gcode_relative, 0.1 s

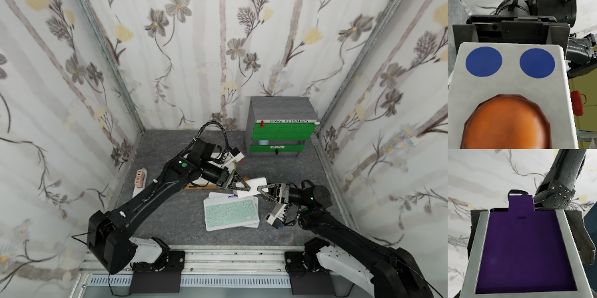R 176 -64 310, 9 98 19, -46 -13 88, 75. L 172 -11 323, -33 -91 -26, -43 -10 90, 95. Camera -107 61 878, 63 -1 -78, 0 -100 2

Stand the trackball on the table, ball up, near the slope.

T1 G91 G1 X0.0 Y0.0 Z0.0 A0.0 B0.0 C0.0 S34.0
T2 G91 G1 X0.2 Y-0.1 Z0.4 A0.0 B0.0 C0.0 S94.8
